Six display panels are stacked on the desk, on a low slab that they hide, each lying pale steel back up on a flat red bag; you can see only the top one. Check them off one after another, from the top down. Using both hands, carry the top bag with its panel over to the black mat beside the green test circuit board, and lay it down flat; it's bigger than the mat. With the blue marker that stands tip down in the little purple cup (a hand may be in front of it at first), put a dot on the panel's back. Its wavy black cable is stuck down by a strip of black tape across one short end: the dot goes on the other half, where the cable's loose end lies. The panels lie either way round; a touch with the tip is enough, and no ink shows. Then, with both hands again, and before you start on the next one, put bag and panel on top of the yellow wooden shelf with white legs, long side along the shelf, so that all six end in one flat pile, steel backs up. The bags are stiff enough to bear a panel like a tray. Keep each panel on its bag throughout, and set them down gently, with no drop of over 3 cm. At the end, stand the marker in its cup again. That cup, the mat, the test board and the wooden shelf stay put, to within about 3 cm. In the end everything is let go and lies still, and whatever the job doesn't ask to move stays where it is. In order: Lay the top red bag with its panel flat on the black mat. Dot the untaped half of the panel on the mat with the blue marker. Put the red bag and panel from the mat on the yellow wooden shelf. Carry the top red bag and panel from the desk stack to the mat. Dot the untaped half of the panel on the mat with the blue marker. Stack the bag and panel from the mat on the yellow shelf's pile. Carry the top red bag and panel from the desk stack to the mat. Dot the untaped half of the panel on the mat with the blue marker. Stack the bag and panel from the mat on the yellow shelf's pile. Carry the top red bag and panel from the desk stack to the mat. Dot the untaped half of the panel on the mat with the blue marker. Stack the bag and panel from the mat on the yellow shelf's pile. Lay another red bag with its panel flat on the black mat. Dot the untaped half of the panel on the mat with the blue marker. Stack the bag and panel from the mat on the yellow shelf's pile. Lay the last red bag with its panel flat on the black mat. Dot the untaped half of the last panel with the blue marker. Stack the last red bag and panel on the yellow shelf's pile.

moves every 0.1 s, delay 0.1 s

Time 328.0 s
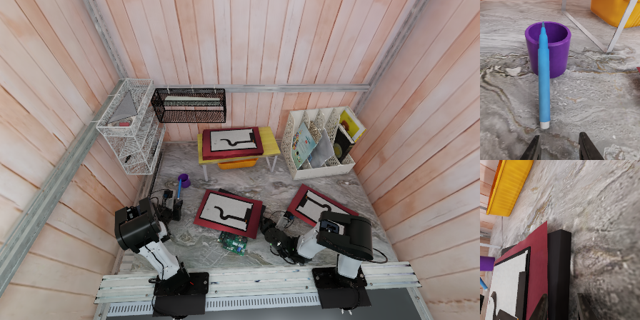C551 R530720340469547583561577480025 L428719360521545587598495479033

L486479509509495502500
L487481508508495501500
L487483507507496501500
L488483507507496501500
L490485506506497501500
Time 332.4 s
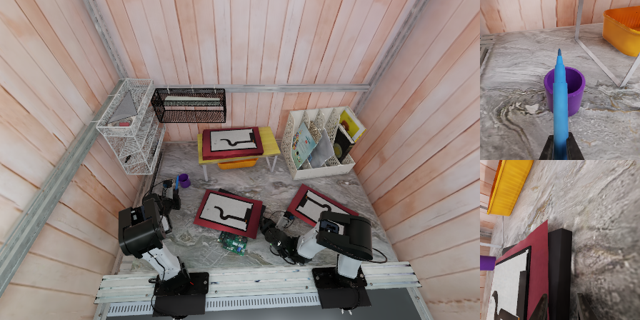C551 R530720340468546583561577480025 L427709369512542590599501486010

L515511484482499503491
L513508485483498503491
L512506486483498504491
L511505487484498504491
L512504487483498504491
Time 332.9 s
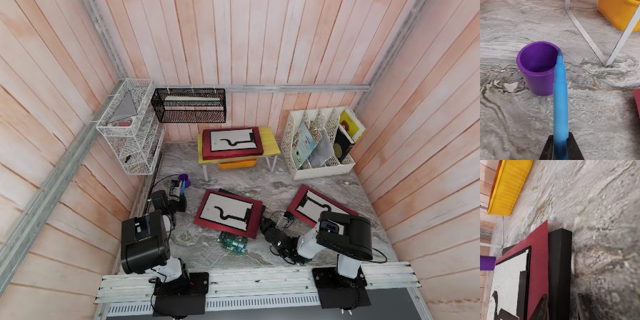C551 R530720340468546583561577480025 L434712364511559580599500487010

L513503486482498504491
L513502486482497503491
L513502485481495503491
L518512481482497501491
L523520478484498501491
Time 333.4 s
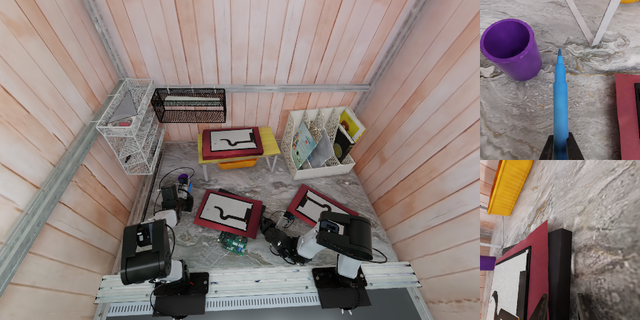C551 R530720340468546583561577480025 L442713361509575566599500486010

L522521482489500500491
L520520488494501500491
L517516493496501500491
L517510498498502500491
L517502504501503500491
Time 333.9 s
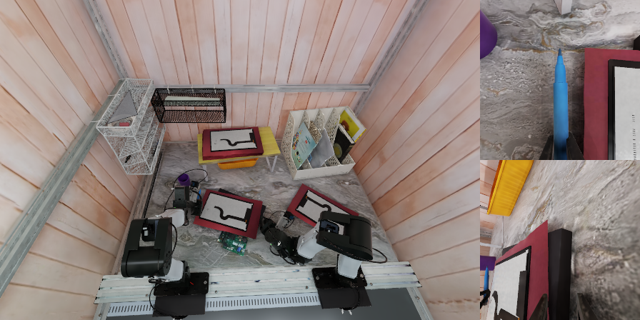C551 R530720340468546583561577480025 L452720357512581557598499482010

L517499506502504500491
L522499506501505499491
L525499505500507498491
L520499503499506498491
L514500500499504497491
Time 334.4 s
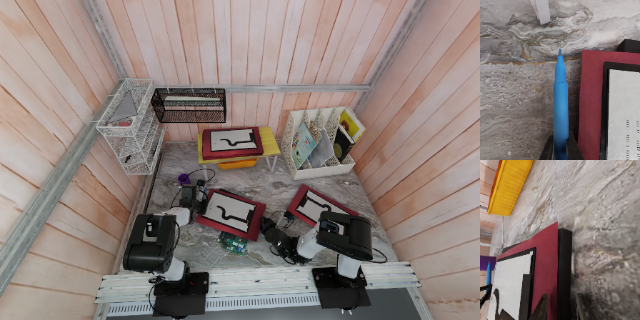C551 R530720340468546583561577480025 L456720360512580559598502478010

L509500499499503497491
L506493500499503497491
L505487501500503497491
L503483501499503497491
L501480500500502497491
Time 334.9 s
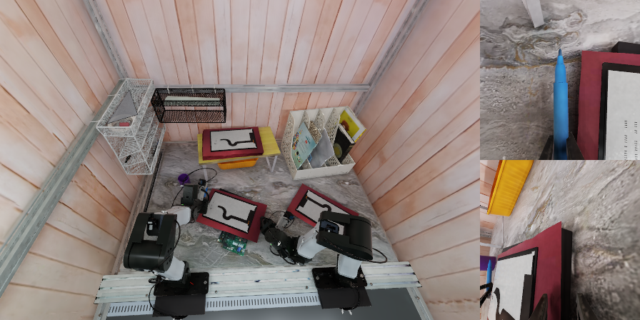C551 R530720340468546583561577480025 L457719360513581557597501477010

L501482500501502498491
L499487500
L499491500
L499492501
L499491502
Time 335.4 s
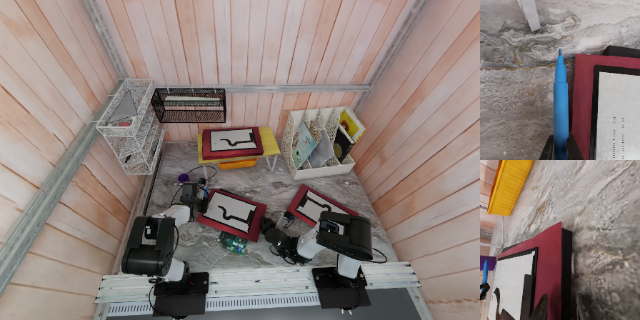C551 R530720340468546583561577480025 L458717360514581557597499476010

L499491503
L499491503
L500493503
L501496501
hold
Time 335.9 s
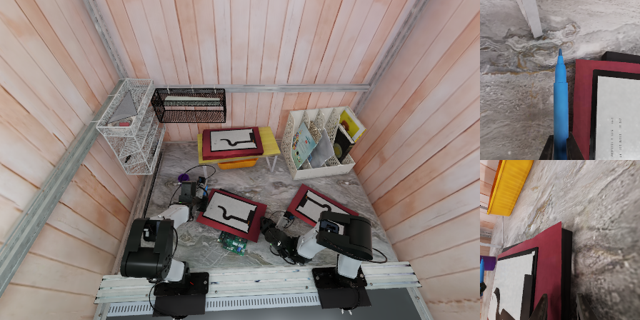C551 R530720340468546583561577480025 L457715360515580558597499476010

hold
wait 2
L496504501
L492509501499500500491
L491515501
L494521501499499500491
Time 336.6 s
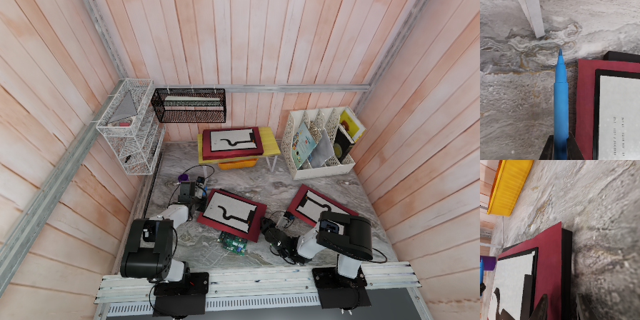C551 R530720340468546583561577480025 L455715361515580558597499476010

L502520499
L507517497
L511512496
L514512494499500500491
L509513493
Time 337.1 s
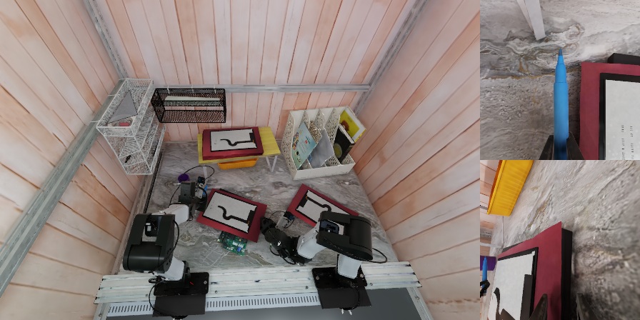C551 R530720340468546583561577480025 L458717362517579559597499474010

L503514493497498500491
L498513494497497501491
L498513494497497501491
L498513494497498501491
L499513494497498500491
L496501496
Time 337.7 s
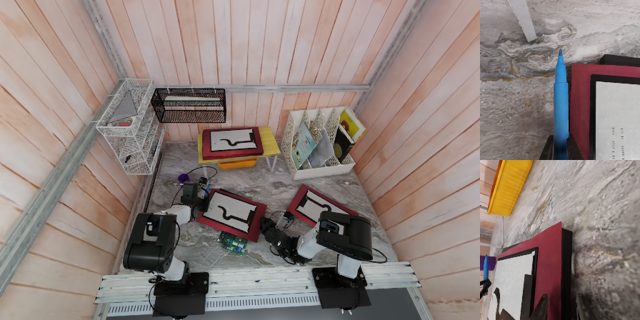C551 R530720340468546583561577480025 L459718362516579560597499474010

L493487499499499500491
L494472499
L495459499499499501491
L497449501501502504491
L497449499500504508491
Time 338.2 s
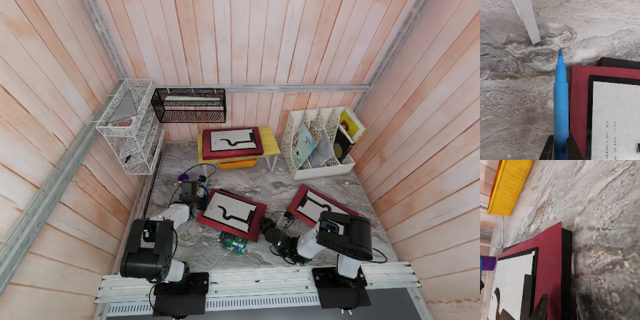C551 R530720340468546583561577480025 L458708363516578560597500475010

L498468492497509514491
L498484487495512519491
L500496485495515522491
L500498487496517523491
L500494492498518523491
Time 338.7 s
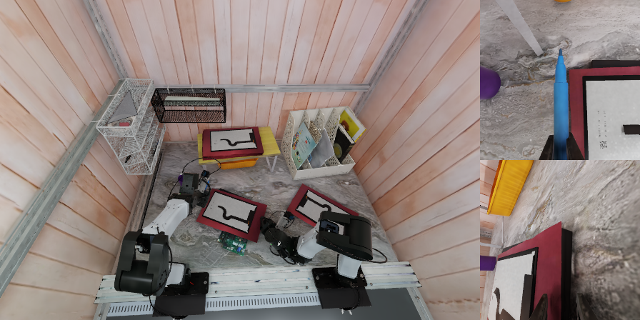C551 R530720340468546583561577480025 L459703359508583554591515462010

L500491496500518523491
L501490497500519524491
L500491496500519524491
L500491496499519524491
L499491496499518523491
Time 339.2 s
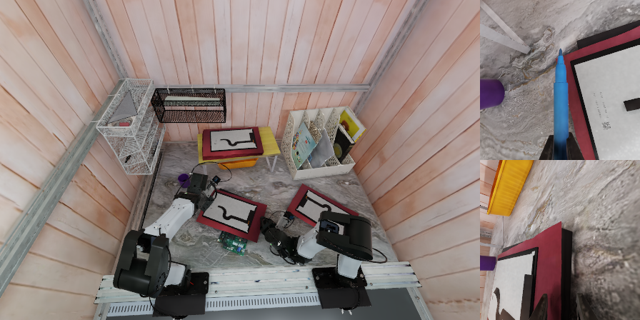C551 R530720340468546583561577480025 L461702357498586552573536443010

L499490497498518523491
L499490496498518523491
L498490496497519524491
L498492495497519524491
L498492495496519524491
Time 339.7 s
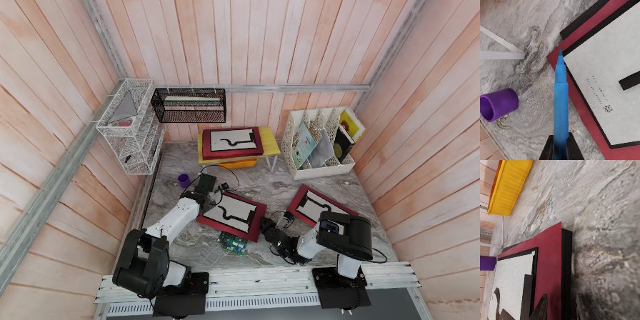C551 R530720340468546583561577480025 L462701355488585551547550427010

L498491495496518524491
L499490496496518524491
L498488496496518524491
L498488496496518524491
L497488496496518524491
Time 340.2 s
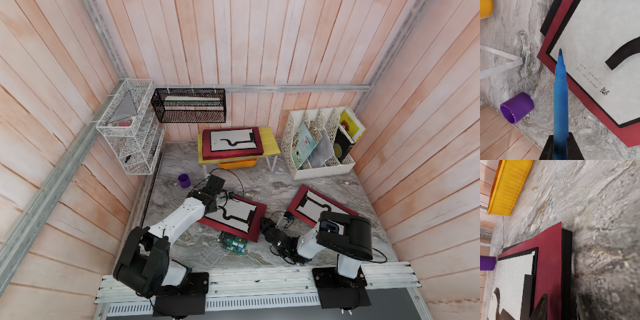C551 R530720340468546583561577480025 L464699354477583551515555418010

L498487496496518524491
L498487496495518525491
L498486496495518525491
L498486496495518525491
L497486495495517525491
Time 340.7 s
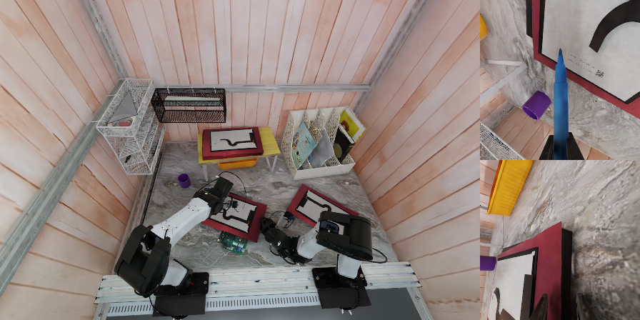C551 R530720340468546583561577480025 L465696352468578554482551416010

L497485496495517525491
L498483496495517526491
L498482496495517526491
L499482496495517526491
L498482496495517526491
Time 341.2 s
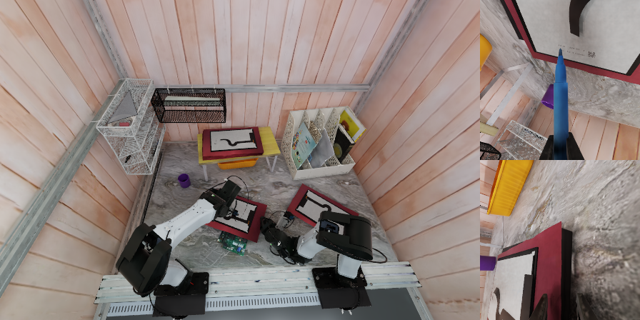C551 R530720340468546583561577480025 L468692351461571558452538421010

L498482496495516526491
L499482495495516526491
L499490495495513522491
L498498495495509517491
L496503496496506513491
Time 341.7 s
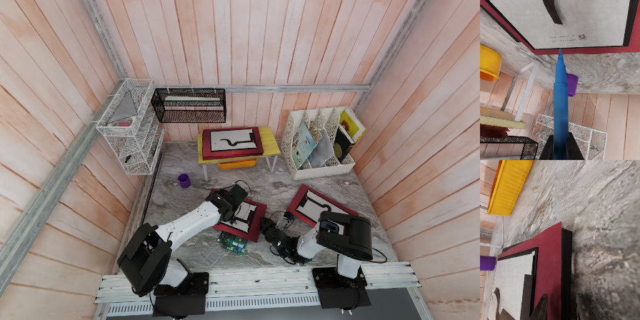C551 R530720340468546583561577480025 L470689350456564563432521430010

L495505496497504510491
L495507497498502507491
L495508498499501506491
L496509498499501505491
L496508498499501504491
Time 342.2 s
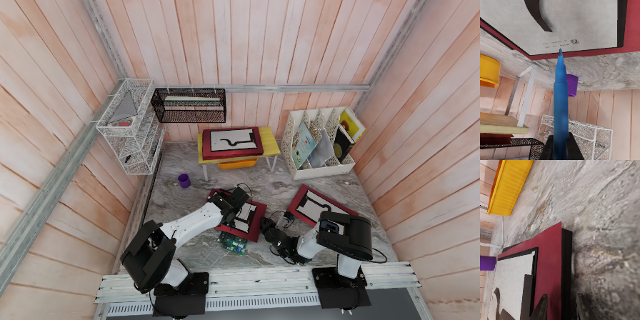C551 R530720340468546583561577480025 L470692349455563563429517432010

L496504499499501504491
L496502499499501504491
L496501498499501504491
L495501497498501505491
L494500497498501505491
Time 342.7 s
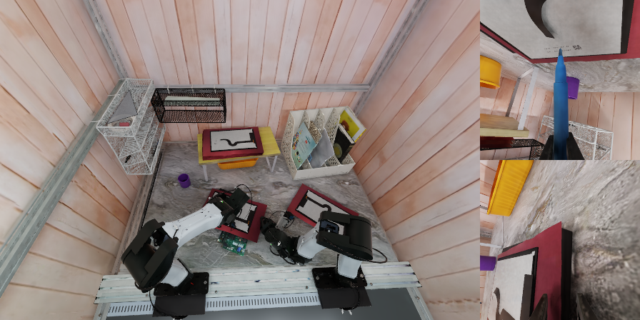C551 R530720340468546583561577480025 L470693350455563564429518432010

L494500497498501505491
L495500497498500504491
L495500497498500503491
L497500498
L498500499
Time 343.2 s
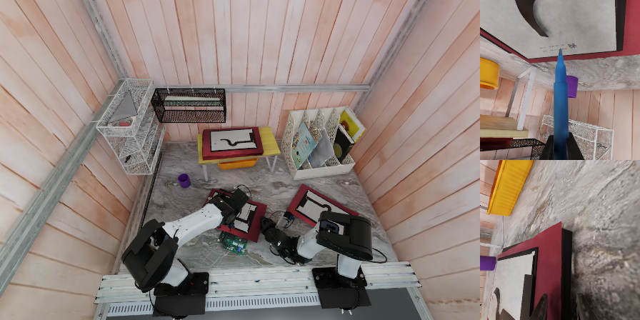C551 R530720340468546583561577480025 L469693349454563563428515432010

hold
hold
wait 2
L499505500
L498510500500500501491
L499510500
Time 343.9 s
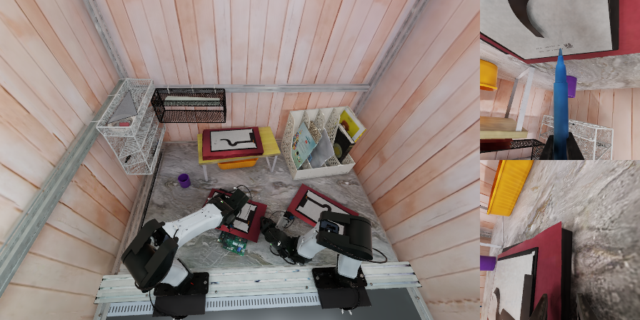C551 R530720340468546583561577480025 L469694348453563562428513432010

L499510501
L500508502
L500509502
L500507503
L500507503
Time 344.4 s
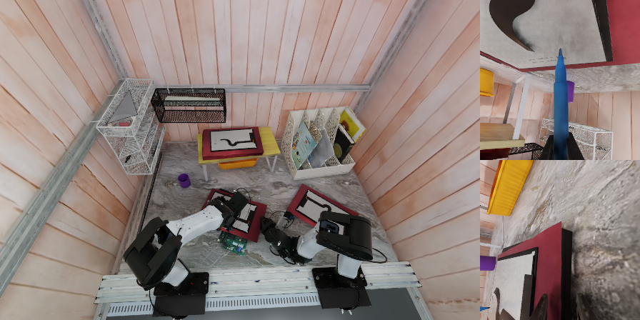C551 R530720340468546583561577480025 L468698348453563562427512433010

L499507503502500498491
L498509503
L499507503
L499506502
L499506501
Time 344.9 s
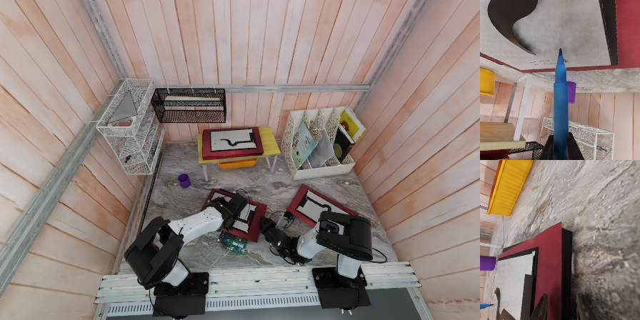C551 R530720340468546583561577480025 L468699349453561564427513433010

L499506500
L499506500
L499506500
L499506499
L500506498
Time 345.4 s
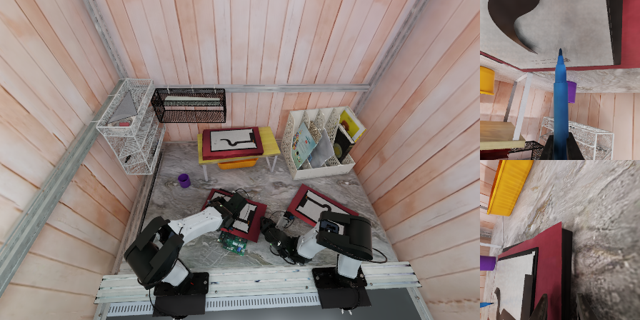C551 R530720340468546583561577480025 L468699349453561564427515433010

L500506498
L500505498
L500504498
L500504498
L500504498
L500504498
L500504498
L500504498
L500504498
L500504498
L500504498
L499495499
L497486500498501500491
L494471501497502500491
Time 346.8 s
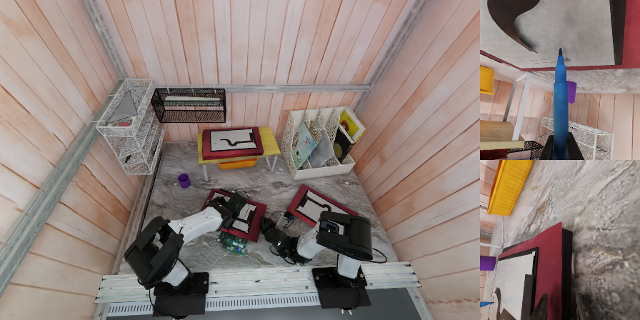C551 R530720340468546583561577480025 L467699350453561564428515433010

L491457502497503501491
L484452511500499499491
L479451521504494497491
L481461520505494498491
L481470524506493497491
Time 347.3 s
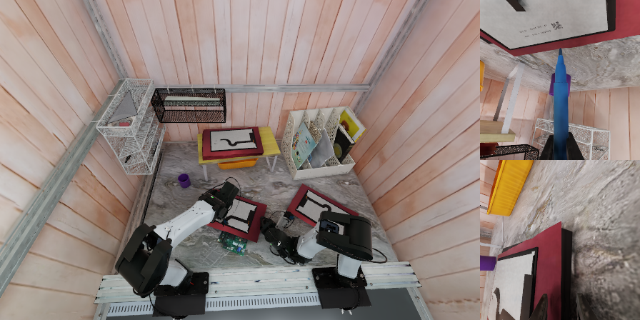C551 R530720340468546583561577480025 L460690353452566557432513428010

L480476530508491496491
L477477535510489495491
L476477539512489495491
L476476539513490495491
L474474540513490495491
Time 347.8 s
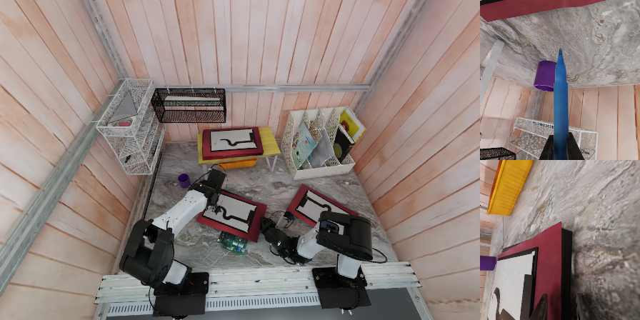C551 R530720340468546583561577480025 L448690361447568550444517419010

L471473539514490496491
L469473538515490497491
L468473536515490498491
L467473536515490498491
L468471535515490499491
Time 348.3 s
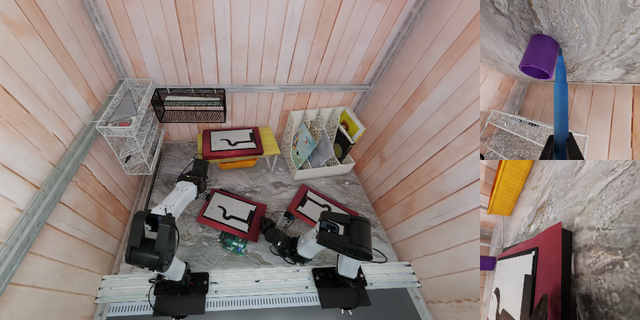C551 R530720340468546583561577480025 L433690370443568546459525412010

L471471532515491499491
L479471527514494500491
L484476525512495501491
L488479523511496502491
L489481523511496502491
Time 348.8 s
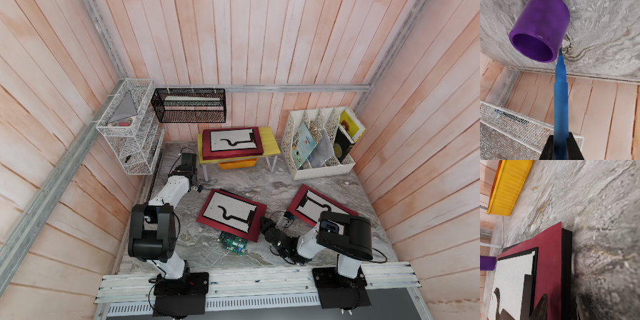C551 R530720340468546583561577480025 L424690376440567544468530410010

L489480521511496502491
L491477519511497503491
L495477519511498503491
L498478519510498503491
L498481518510498503491
